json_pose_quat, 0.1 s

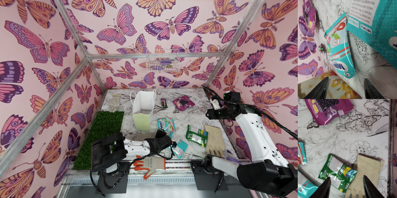R 276 -352 212, 41 -1 -91, 0 -100 1, 50. L 210 -24 58, 72 -31 -62, -57 23 -79, 56. Camera -52 71 797, 63 0 -77, -1 -100 -1
{"right": {"position": [0.276, -0.352, 0.212], "rotation": [0.004, 0.977, -0.001, 0.211], "gripper": 0.050}, "left": {"position": [0.210, -0.024, 0.058], "rotation": [0.237, -0.498, 0.749, -0.367], "gripper": 0.056}}

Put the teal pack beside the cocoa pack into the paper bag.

{"left": {"position": [0.205, -0.015, 0.045], "rotation": [0.239, -0.493, 0.757, -0.355]}}
